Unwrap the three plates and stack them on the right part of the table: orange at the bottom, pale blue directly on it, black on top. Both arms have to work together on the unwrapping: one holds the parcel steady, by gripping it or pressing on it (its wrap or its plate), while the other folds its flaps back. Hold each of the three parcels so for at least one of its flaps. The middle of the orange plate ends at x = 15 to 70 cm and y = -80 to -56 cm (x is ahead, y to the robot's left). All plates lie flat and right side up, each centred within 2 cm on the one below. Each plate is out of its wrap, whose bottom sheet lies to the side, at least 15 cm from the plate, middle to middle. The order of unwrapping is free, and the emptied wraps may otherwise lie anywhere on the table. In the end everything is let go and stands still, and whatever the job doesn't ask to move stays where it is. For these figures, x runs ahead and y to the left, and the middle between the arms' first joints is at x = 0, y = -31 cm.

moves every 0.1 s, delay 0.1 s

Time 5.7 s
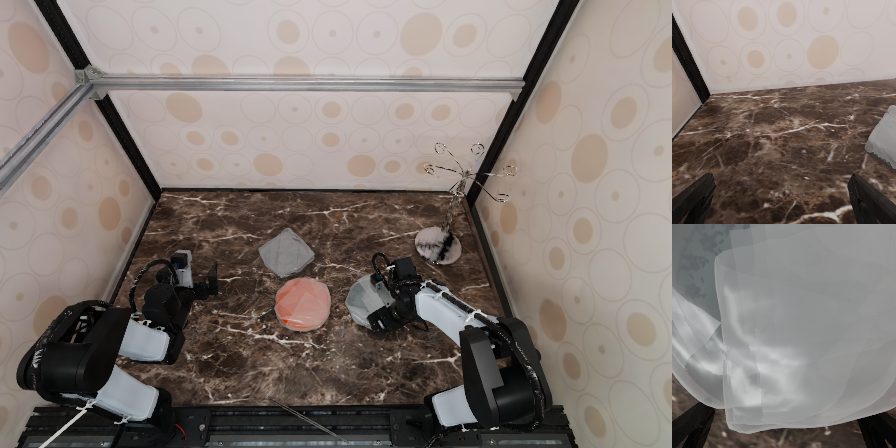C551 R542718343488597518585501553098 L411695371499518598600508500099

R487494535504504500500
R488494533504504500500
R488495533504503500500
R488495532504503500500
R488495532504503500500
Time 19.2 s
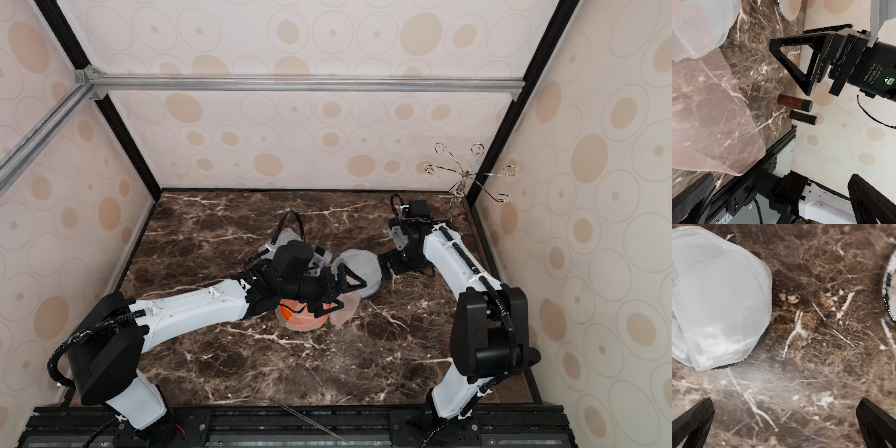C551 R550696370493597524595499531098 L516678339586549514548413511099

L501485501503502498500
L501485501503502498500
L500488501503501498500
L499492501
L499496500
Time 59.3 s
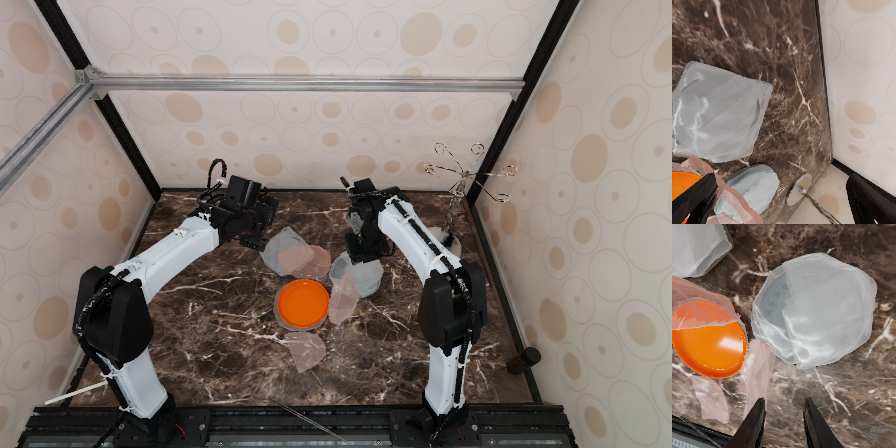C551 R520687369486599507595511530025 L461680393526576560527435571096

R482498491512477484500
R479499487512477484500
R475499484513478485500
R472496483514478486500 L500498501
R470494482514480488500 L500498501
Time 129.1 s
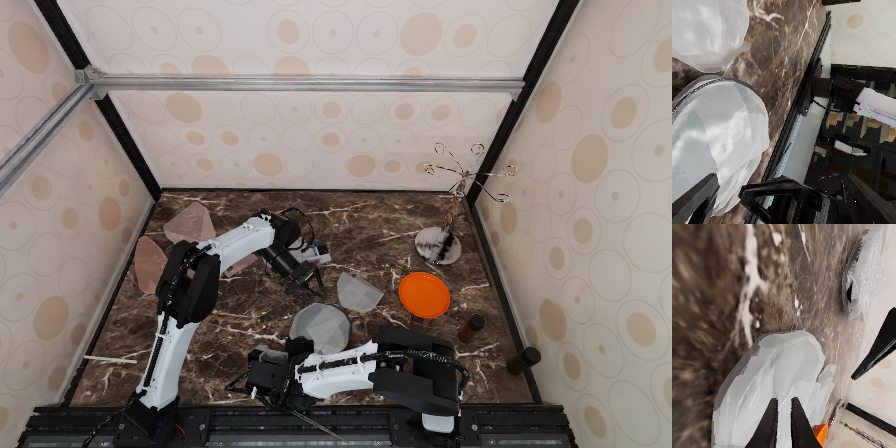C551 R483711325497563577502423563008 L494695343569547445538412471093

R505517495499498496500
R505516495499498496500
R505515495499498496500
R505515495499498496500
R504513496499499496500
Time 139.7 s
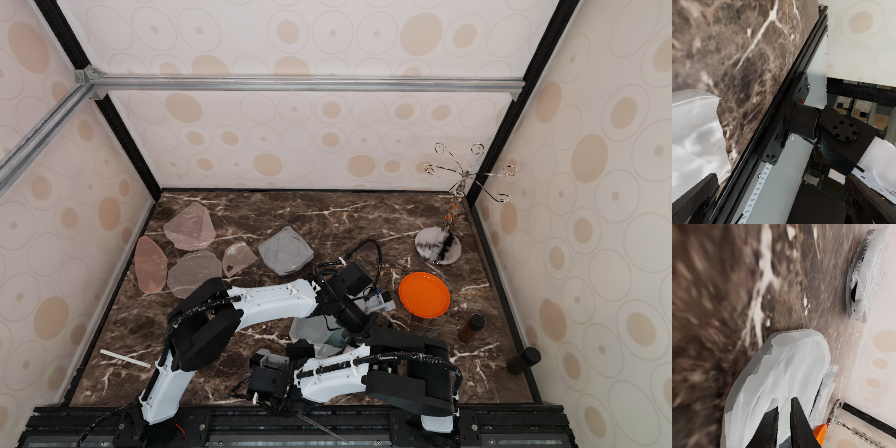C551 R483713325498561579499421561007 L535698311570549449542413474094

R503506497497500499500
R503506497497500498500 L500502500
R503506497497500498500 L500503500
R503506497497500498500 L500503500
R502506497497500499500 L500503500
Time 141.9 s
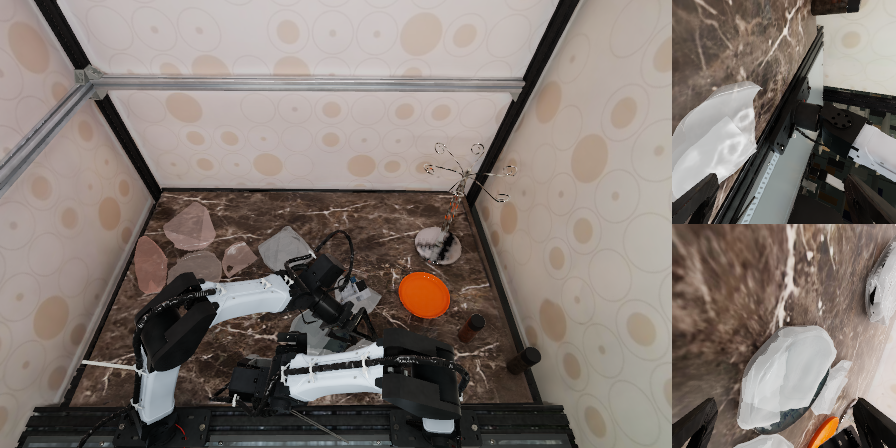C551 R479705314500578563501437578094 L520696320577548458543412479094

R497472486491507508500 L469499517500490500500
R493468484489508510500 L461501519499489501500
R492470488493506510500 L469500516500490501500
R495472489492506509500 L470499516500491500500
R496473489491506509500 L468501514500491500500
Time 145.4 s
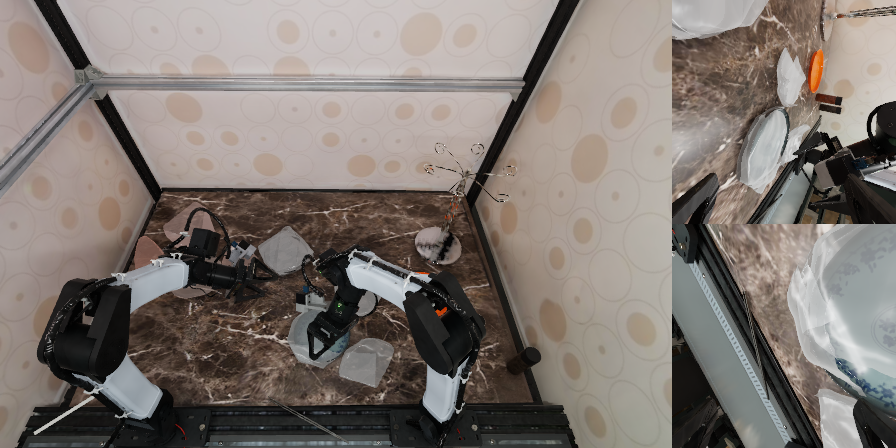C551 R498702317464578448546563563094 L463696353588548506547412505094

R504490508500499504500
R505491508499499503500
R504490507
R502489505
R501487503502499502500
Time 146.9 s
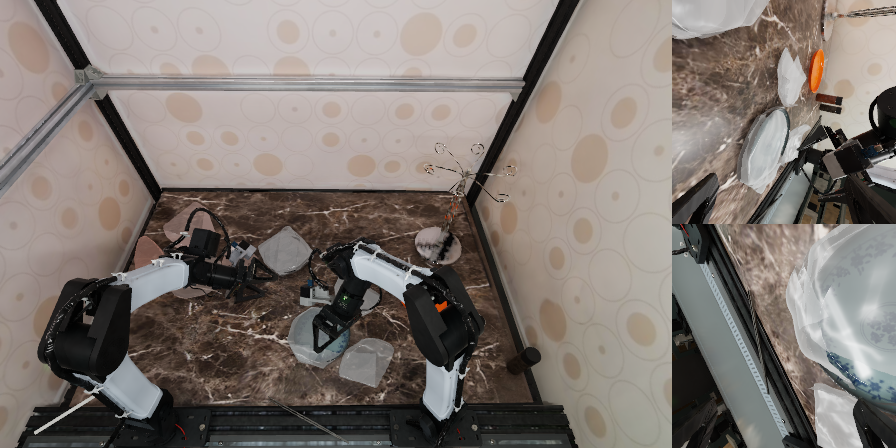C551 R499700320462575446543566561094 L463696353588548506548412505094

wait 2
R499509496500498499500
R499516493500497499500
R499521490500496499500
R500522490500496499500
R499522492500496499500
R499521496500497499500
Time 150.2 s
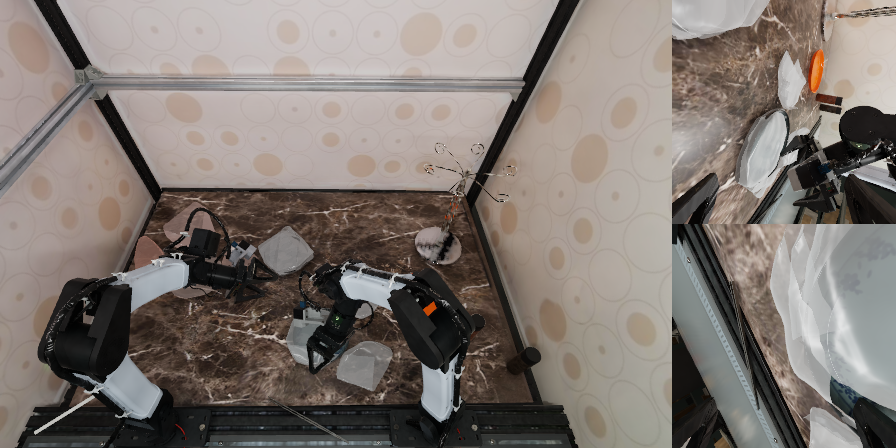C551 R497711312466576444541565564094 L463696353588548506547412505094

R496493499
R494493496
R493488494
R492482491
R487476490500502502500
R482473490500503503500
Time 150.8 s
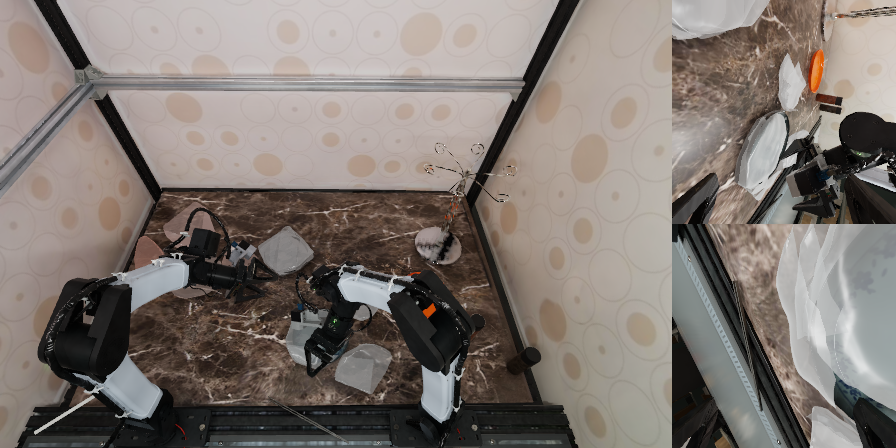C551 R495710310467576444541565564094 L463696353588548506547412505094

R476474491499503503500
R471474493499503503500
R474476493500504503500
R480481491499504503500
R486486489499504503500
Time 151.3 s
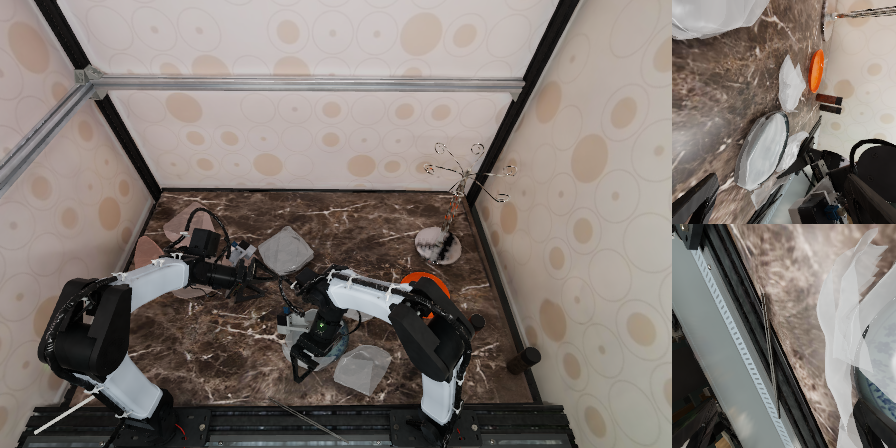C551 R488706305469577444540564565094 L463696353588548506547412505094

R487487490499504504500
R488489488500504505500
R489492487499503505500
R490495488499503504500
R489496490499503505500
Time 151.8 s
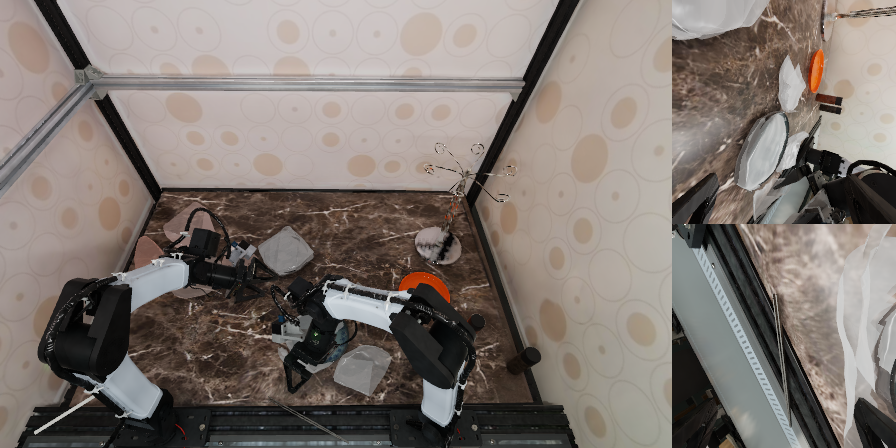C551 R486707300469577444542564565094 L463696353588548506547412505094

R490498491500503505500
R490499492500503505500
R490500494500503505500
R489501497500503506500
R490502499500502506500
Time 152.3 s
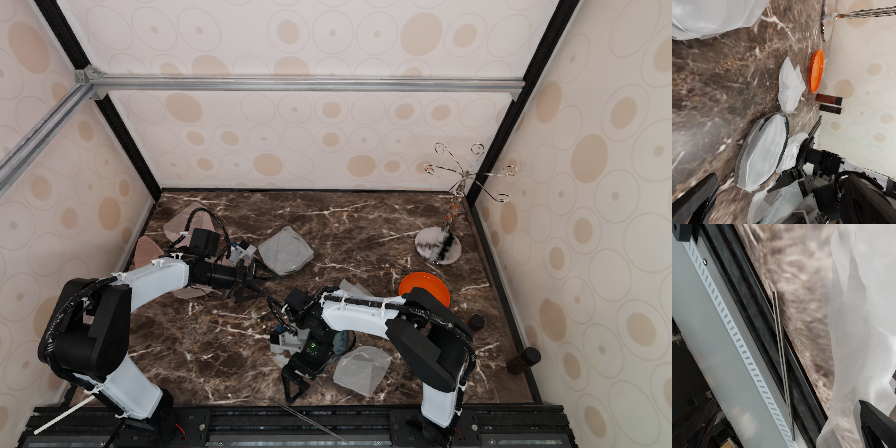C551 R485711296468577444543564564094 L463696353588548506547412505094

R491504500500502505500
R492494502499502504500
R494485503499502504500
R497470505498502503500
R498457508499502503500
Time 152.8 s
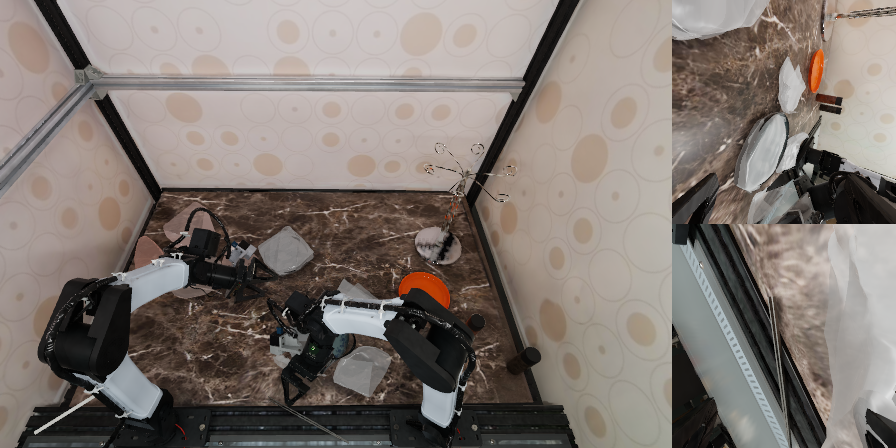C551 R484712296467577445542564564094 L463696353588548506547412505094

R496459507499501504500
R497468505500501505500
R499480502499500504500
R499485501499500504500
R497485502500500505500
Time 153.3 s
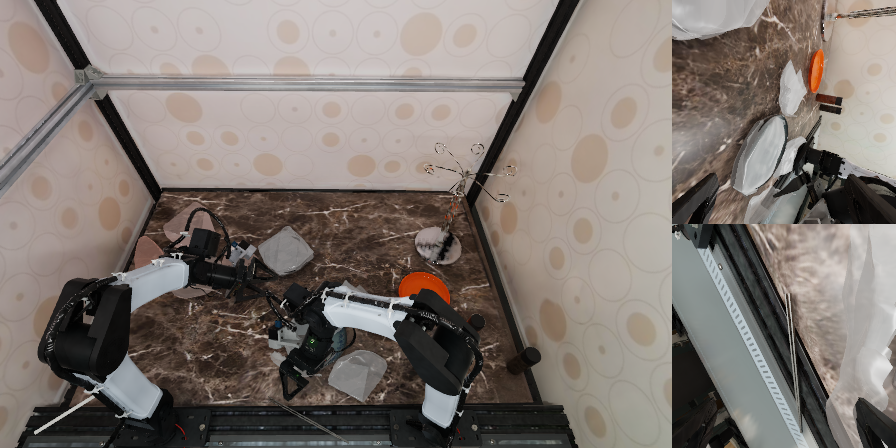C551 R484706297468577444543564564094 L463696353588548506548412505094

R496485503500501505500
R495486504501501505500
R495489503501500504500
R497495501
hold
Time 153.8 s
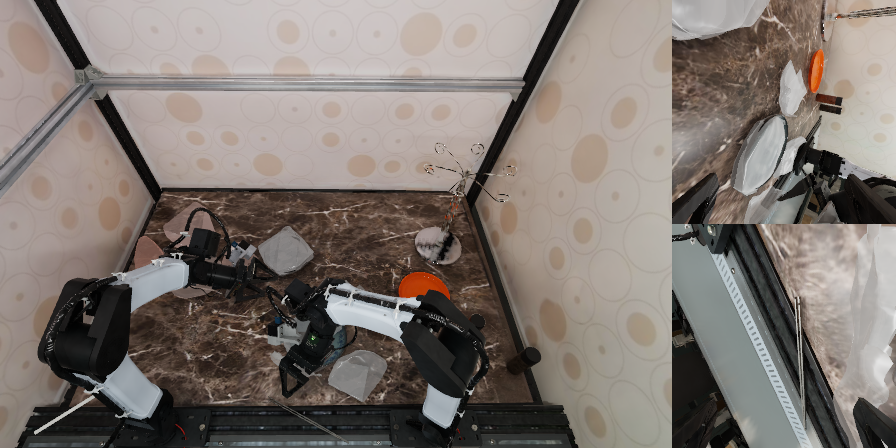C551 R483702298464575445540566564094 L463696353588548506548412505094

hold
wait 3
R502500505499508501500 L493500490502498504500
R504500510499516502500 L486500480503496508500
R505499513499522502500 L478500468504494512500
R503499515499525502500 L473500461505492515500
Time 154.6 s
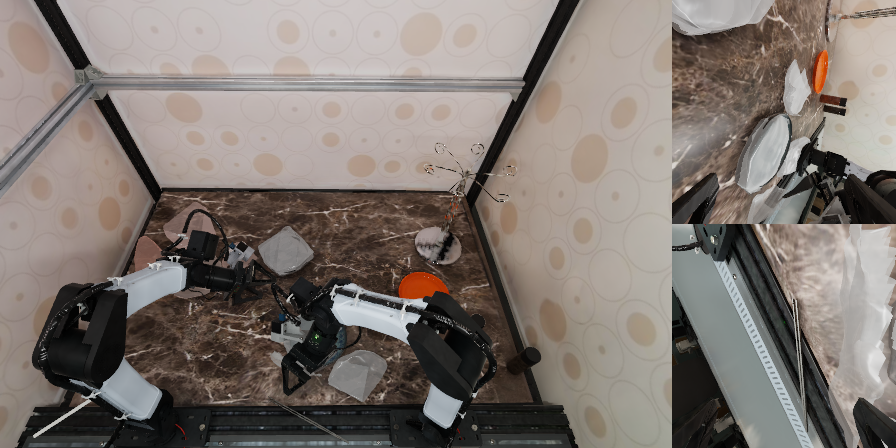C551 R485702299460575447544566560094 L461696350585551509551414504094

R498499513499520502500 L477503467503493514500
R497502514499521502500 L475508466502493515500
R497502515499522502500 L473511464501492516500
R499503513499520502500 L475512465499492515500
R499501516499521503500 L473510464500492516500
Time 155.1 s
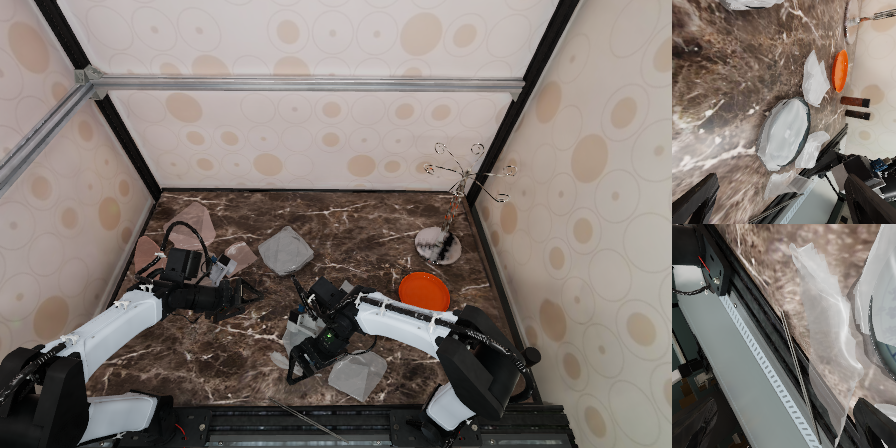C551 R487701302446573458556568547094 L453694338575563521564423502094

R499501519500523503500 L471511463500491517500
R499502517500520502500 L474514466498492514500
R499502519501522502500 L476514466498492514500
R499502522501525502500 L477515467497493514500
R502504524501528502500 L482515473496494511500
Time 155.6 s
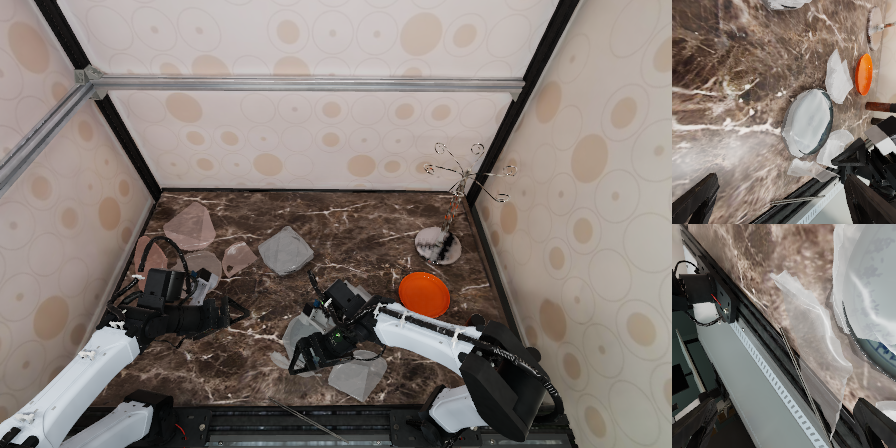C551 R489700306436570470563571532094 L445693328562572532575434503094

R501502527501530503500 L487513482495496507500
R500500529501531503500 L492515489494497505500
R500500530501532504500 L494514491494498503500
R501499531501533504500 L495511492496498502500
R502499531501533504500 L496509493497499501500
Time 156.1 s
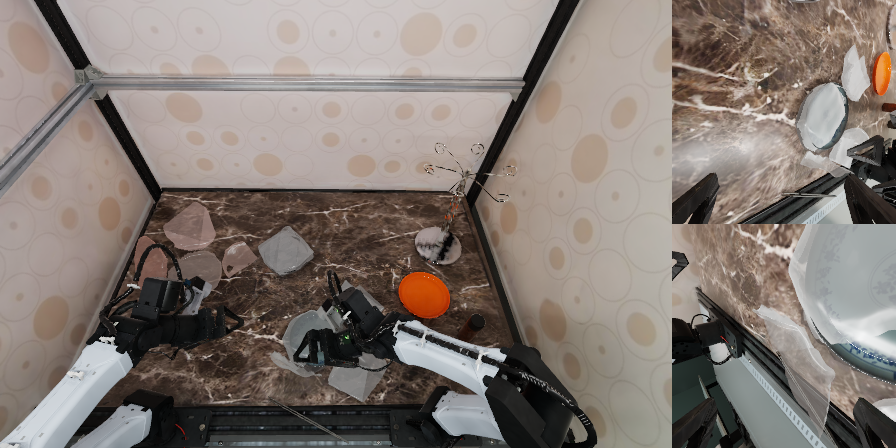C551 R492701311428569493568573508094 L442695324556576532579439507094

R502498531502533504500 L497507494
R502498532502534505500 L498503497
R503498530502534505500
R503497530502534505500
R502496526502526505500
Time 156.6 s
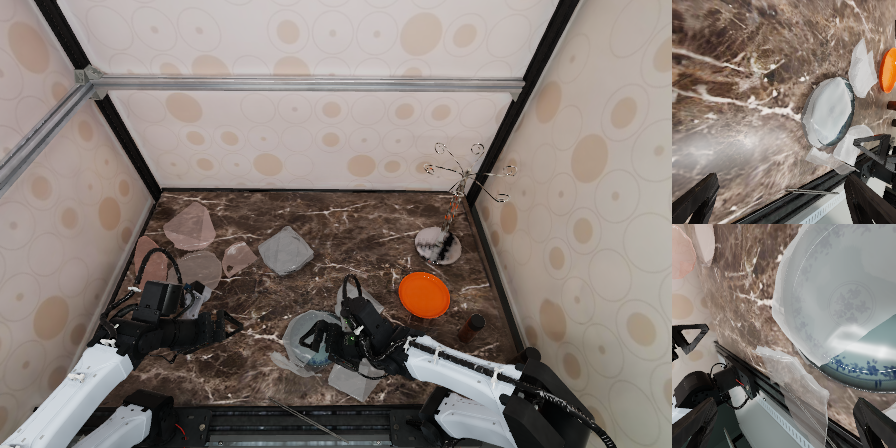C551 R494702317428567515566574487094 L442697322555577531580440508094

R503495525502525505500
R503496523503524505500
R504496521503523504500
R504496521503523504500
R505496522503523505500
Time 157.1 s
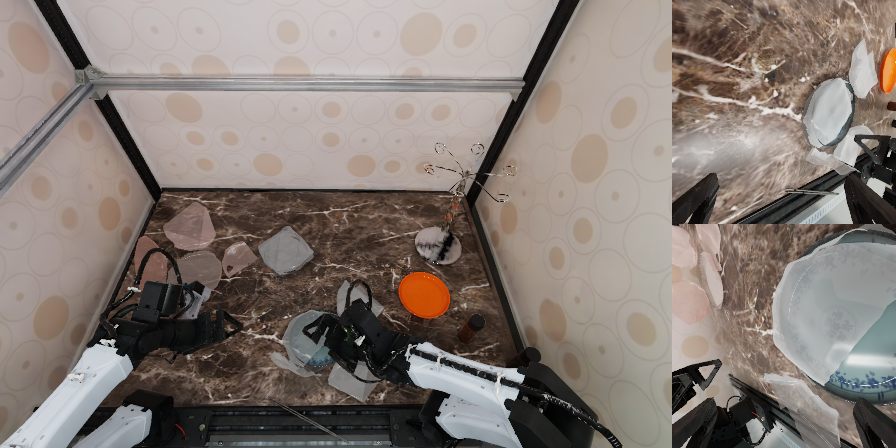C551 R496702322433566533559575470094 L442697322555578531580440508094

R505496521503523505500
R505497519503520504500
R503496516503516504500
R503497514503512503500
R502498511503509503500
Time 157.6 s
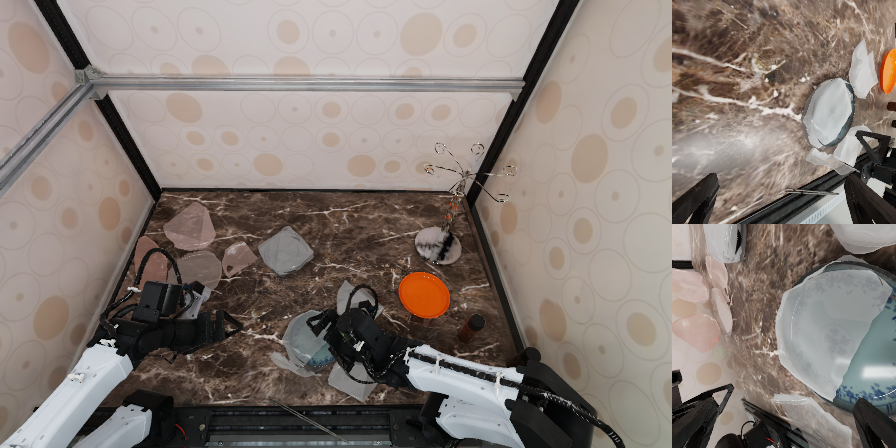C551 R497701325437565543553576462094 L442697322555578531580440509094

R501498509503507502500
R501498508503506502500
R501499508503505502500
R501499507503504501500
R500500505502503501500
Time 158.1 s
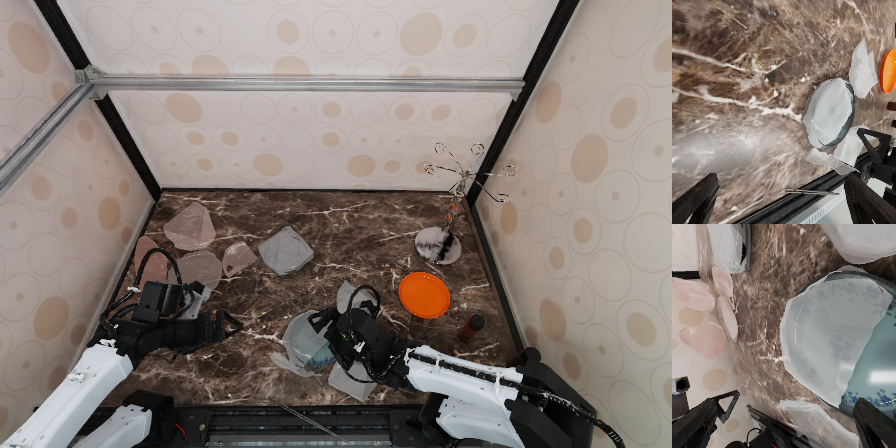C551 R497701326439563547549578461094 L442697322555578531580440508094

R500500503
hold
hold
hold
hold
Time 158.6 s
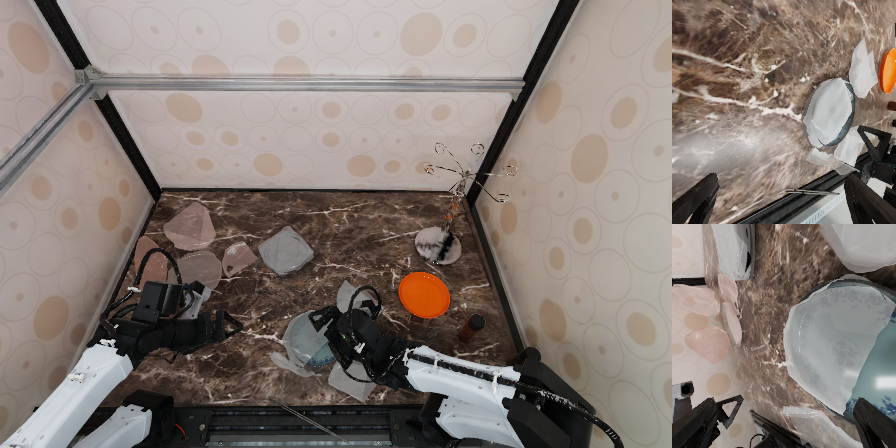C551 R497701327439562550548579461094 L442697322555578531580440508094

R499509499499501499500
R499516500499503499500
R499520501499504499500
R500512502500504501500
R498505504502503503500
R497502504502502503500
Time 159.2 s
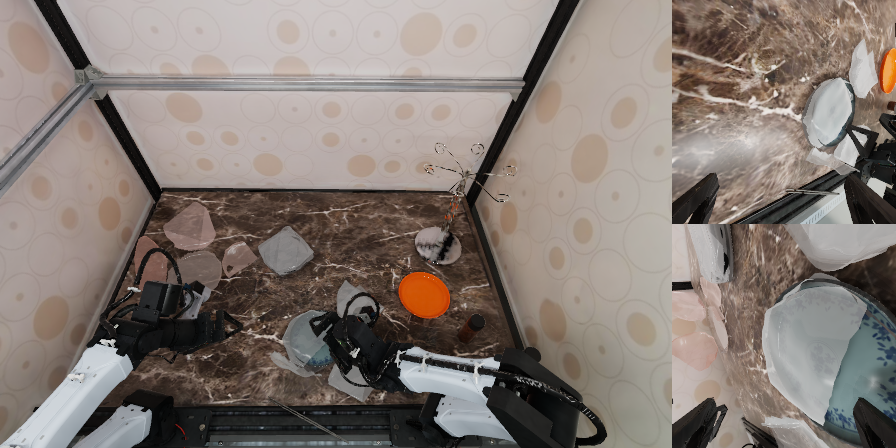C551 R498707327442564550549577458094 L442697322555578531580440508094

R498505503
R498506502
R499504502
R498504502
R498505502
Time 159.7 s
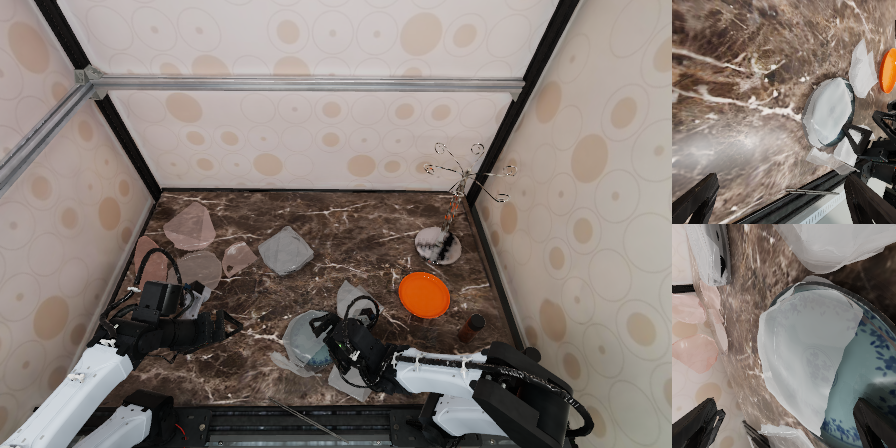C551 R497710327442564551548577458094 L442697322555577531580440508094

R499504501
hold
R499498501
R499498501
hold
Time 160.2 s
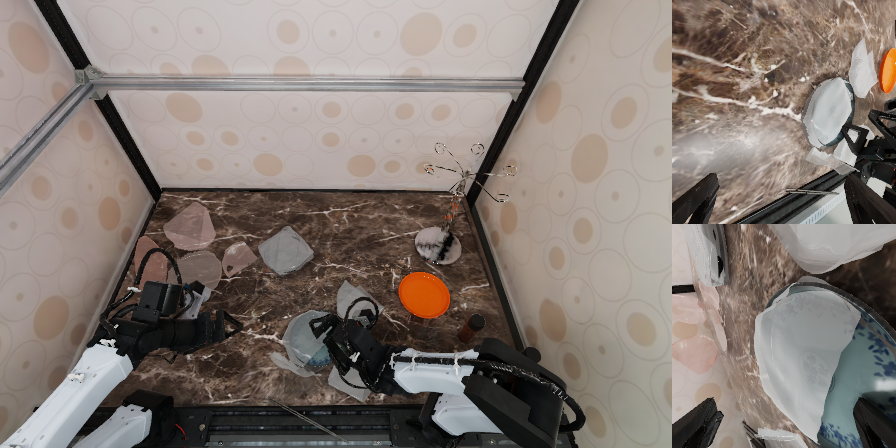C551 R497712327442563551547578458094 L442697322555577531580440508094

R496499504
R492500507
R485499513
R480497518
R485490514
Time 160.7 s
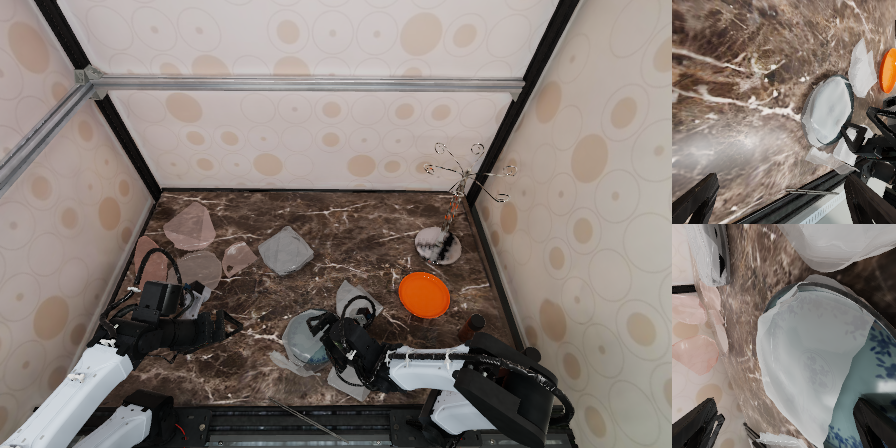C551 R495712329442563551547578458094 L442697322555577531580440508094

R491483508
R494472506
R493464508
R487456513
R485456515
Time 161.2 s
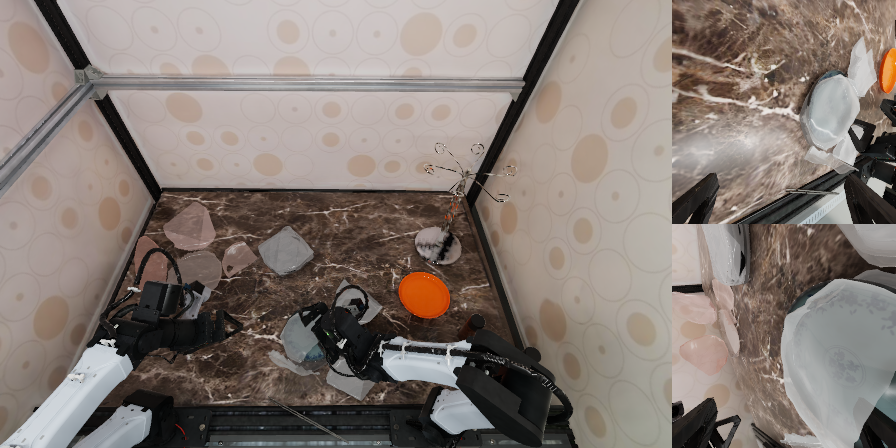C551 R490704333441562552546579459094 L442697322555577531580440508094

R481462518499498498500
R478467520498498497500
R475479523498498496500
R473488525497497495500
R481495518498497496500
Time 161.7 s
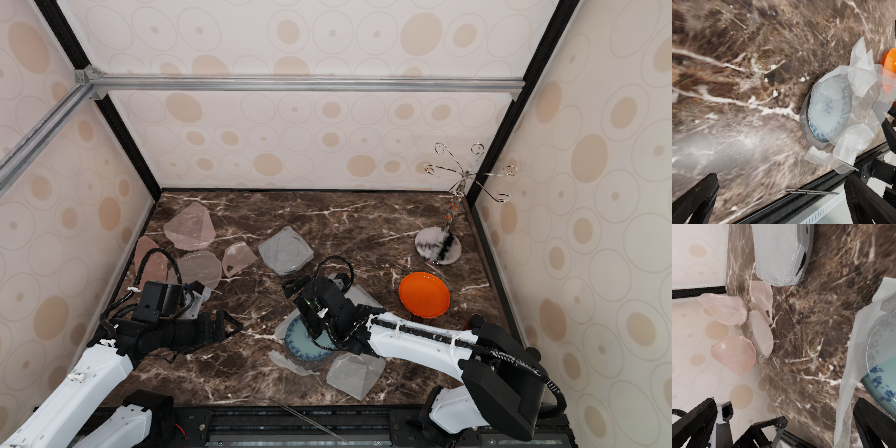C551 R478689343441560553544580459094 L442697322555577531580440508094

R479498519498497497500
R475500521499497497500
R476499520500497498500
R476503522500497499500
R475507523
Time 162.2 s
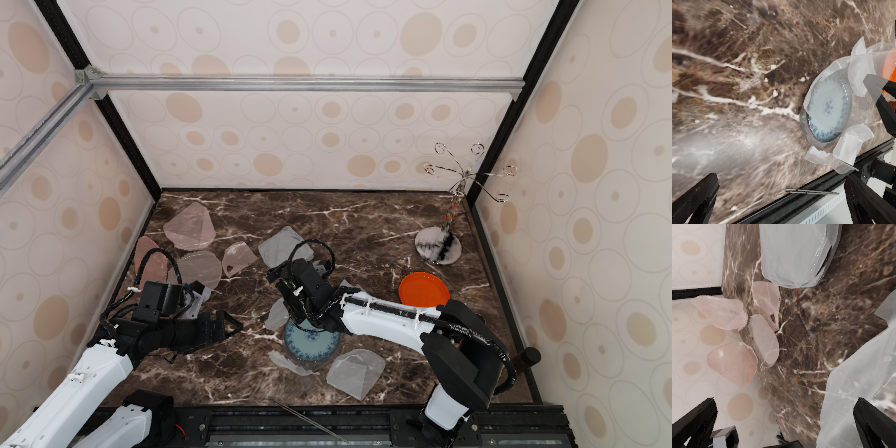C551 R470690350442563552546578457094 L442697322555577531580440508094

R478505521
R477511521501497500500
R476515521502497501500
R478510520502497502500
R481515518502498502500
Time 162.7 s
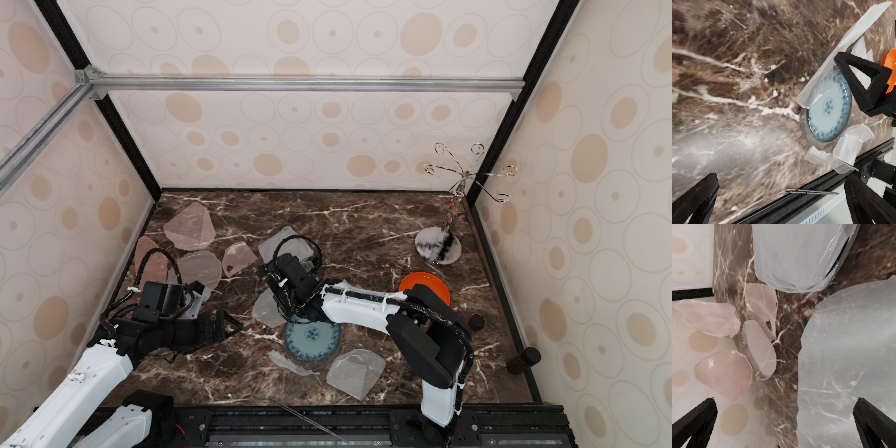C551 R462698357443565551548576456094 L442697322555577531580440508094

R483516516502498502500
R483516516503498503500
R485518514503498503500
R491500509503498503500
R495483506503498503500
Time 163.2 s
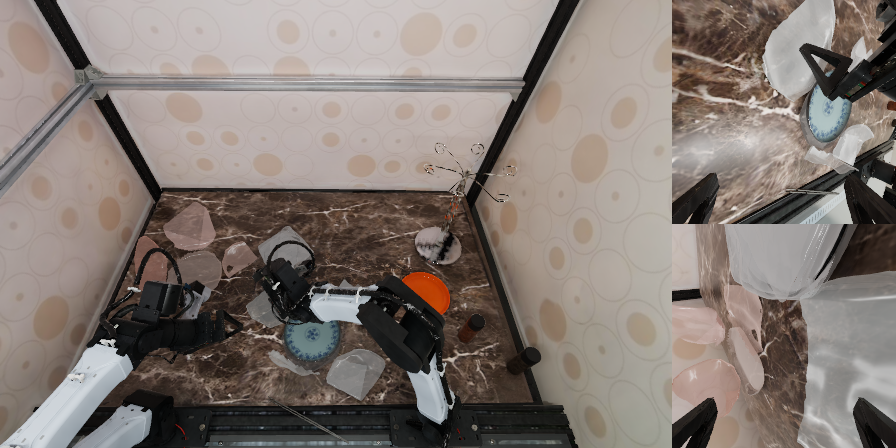C551 R458709360444566550548576456094 L442697322555577531580440508094

R500466503503498502500
R503454500502498502500
R502455500503498502500
R500462502503498503500
R499477503502498501500
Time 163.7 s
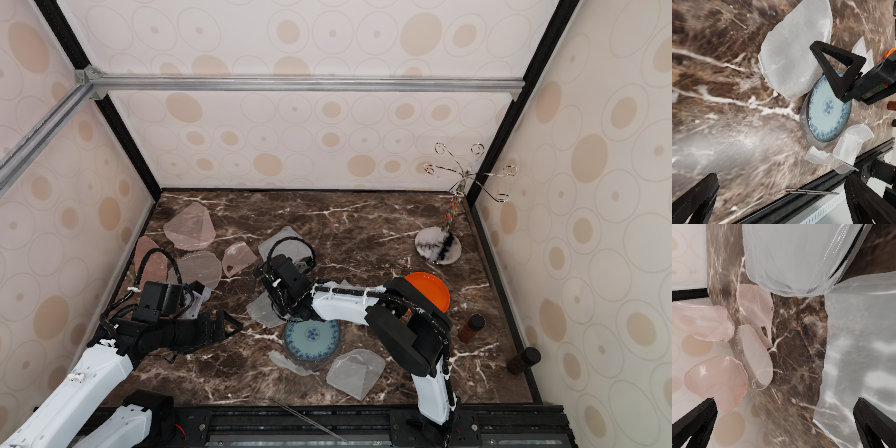C551 R459702360443564551547577457094 L442697322555577531580440508094

R500489502
R500489502
R499487503
R499487503
R499490502
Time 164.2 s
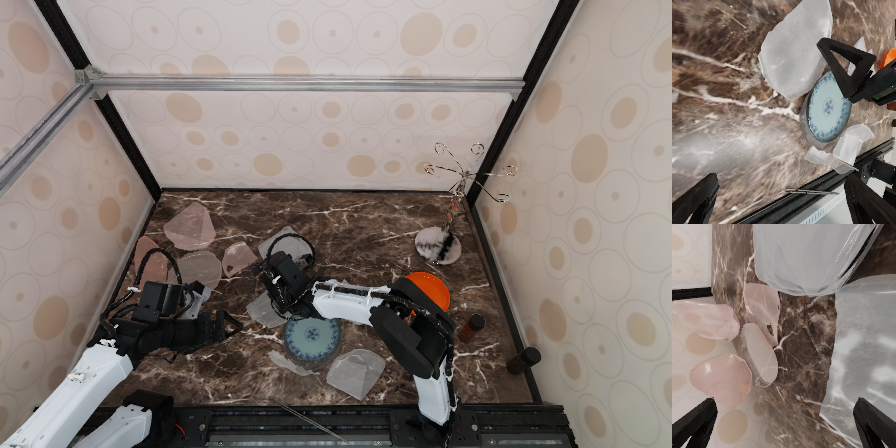C551 R459700360443564551548577457094 L442697322555577531580440508094

R499492501
R499495500
R499497500
hold
hold
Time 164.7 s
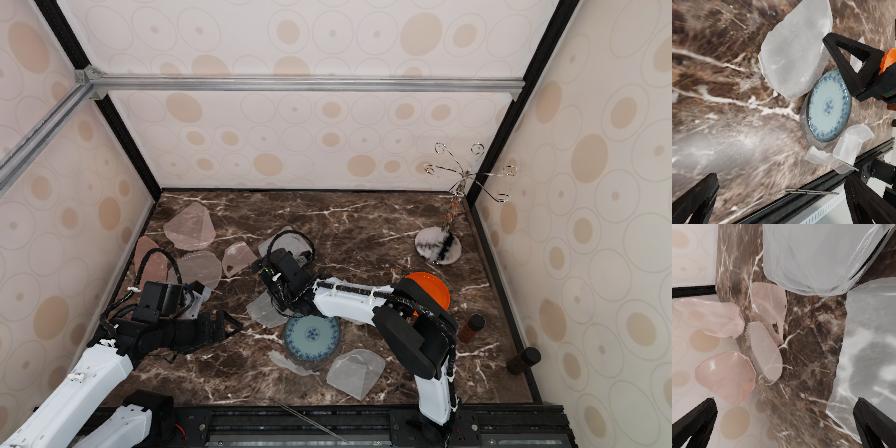C551 R458698361442563551548577459094 L442697322555577531580440508094

hold
R512500495499495498495
R524501489499490496495
R537503483498486493490
R543510477497482491490
R534516476496483490490
R533520473495482489490
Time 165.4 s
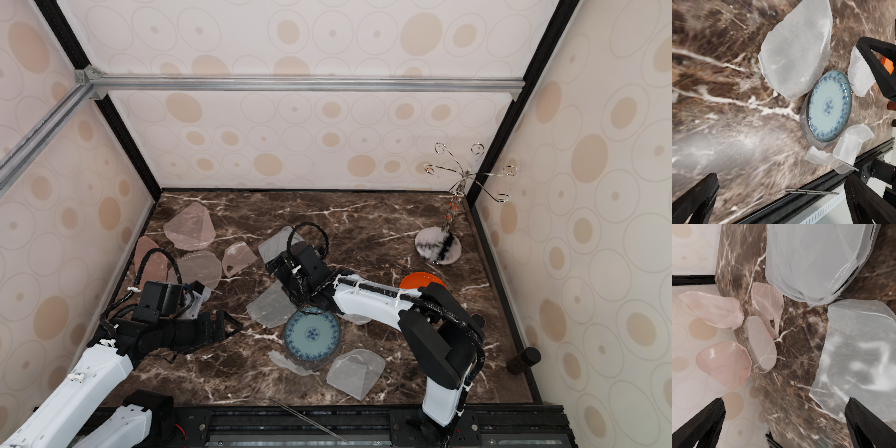C551 R469693359438565545554576465081 L442697322555577531580440508094

R535522471495481489490
R533522473495483490490
R537520473495482490490
R537520472495480489490
R533521472495482490490
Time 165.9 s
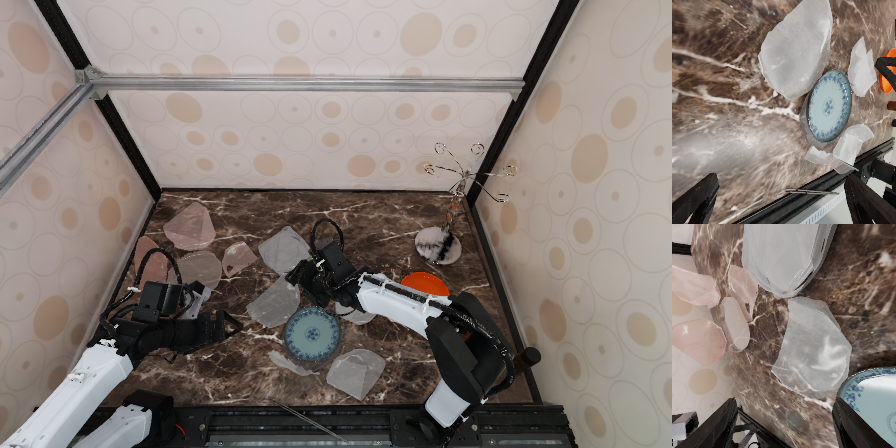C551 R482694354438571532567570475063 L442697322555577531580440508094

R536522470494481489490
R538523468494480489490
R535522470494482490490
R537523468494482490490
R538524466493480489490
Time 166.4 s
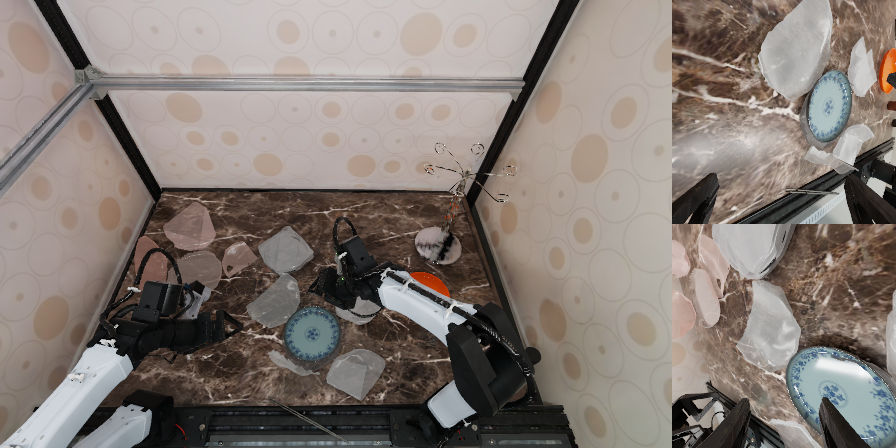C551 R496696348441578519578562489043 L442697322555577531580440508094

R535523468493482490490
R534524469493483491490
R530524469493483492490
R528523471492485492490
R524521473492487493493
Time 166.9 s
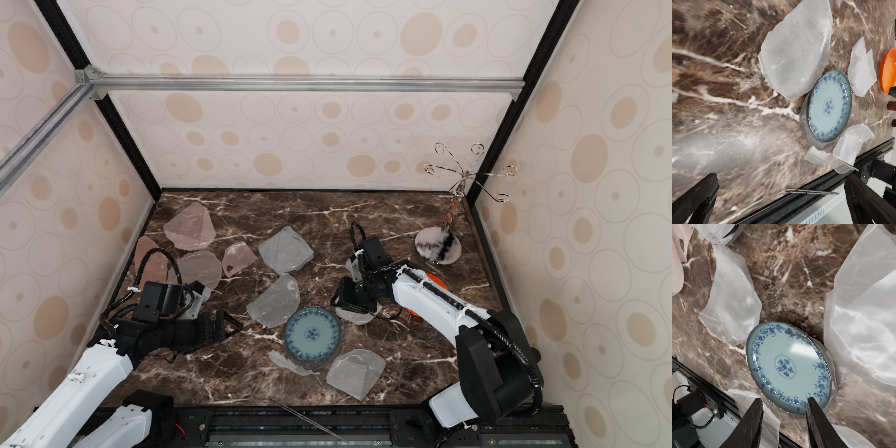C551 R508700343446584508584554501027 L442697322555577531580440508094

R517518476493490495500
R513519478493492496500
R510520480493493497500
R510520482493494498500
R509520483493495498500
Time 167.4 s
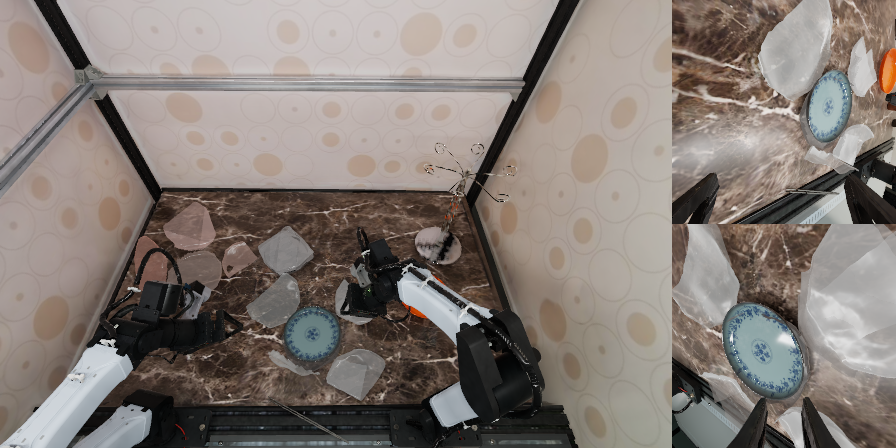C551 R513702340449586502586550509022 L442697322555577531580440508094

R509520483493496498500
R508521483492496498500
R507521483492497498500
R505519484492497498500
R504518484492498498500
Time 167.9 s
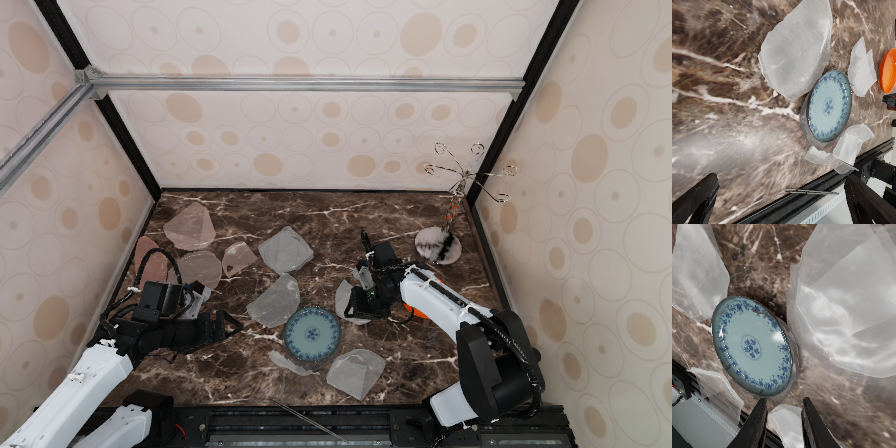C551 R515704339450587501586549513022 L442697322555577531580440508094

R503516486492499498500
R503516486492499498500
R503516486491499498500
R503516486491500498500
R502514487492500499500
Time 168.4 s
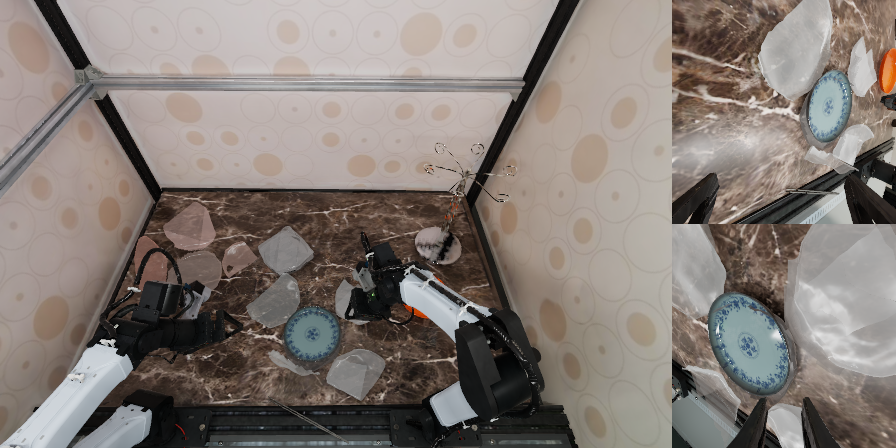C551 R516706338451587498586549512022 L442697322555577531580440508094

R502508490495500499500
R500502495
hold
hold
hold
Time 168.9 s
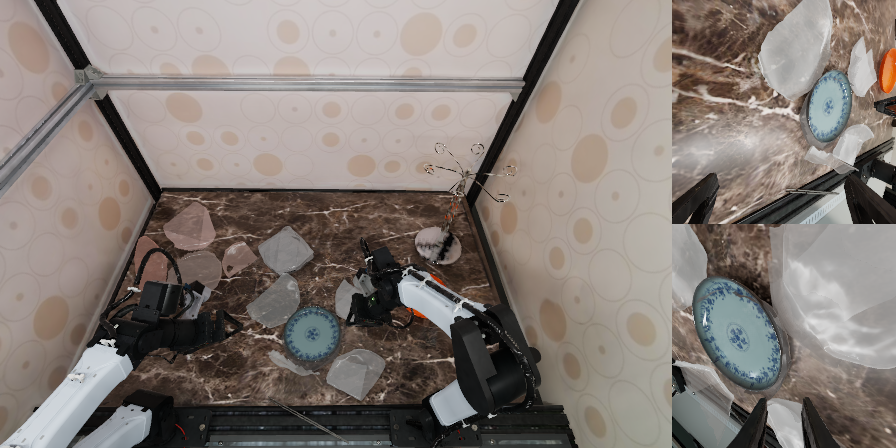C551 R516708335452587494587548511022 L442697322555577531580440508094

hold
R493509500
R487516500
R486518500
R486517502
R488513506502502501500
R489512507503502501500
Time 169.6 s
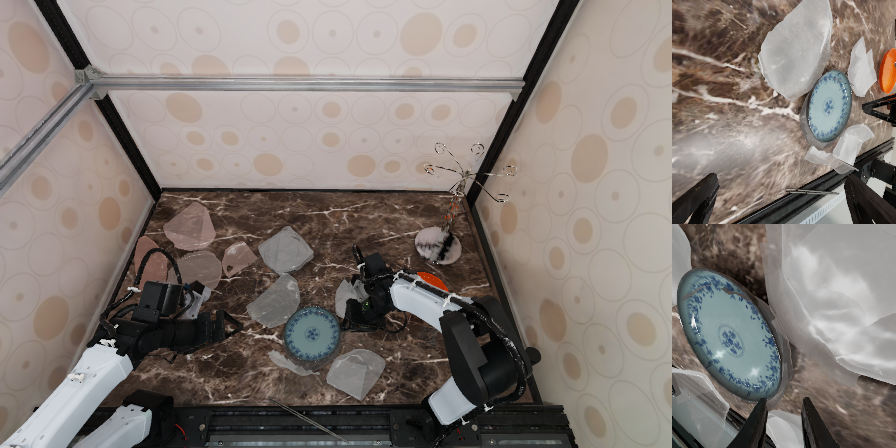C551 R513714333452587492587548510022 L442697322555577531580440508094

R491511506503502501500
R493509505503501501500
R493508505
R493508504
R494507503
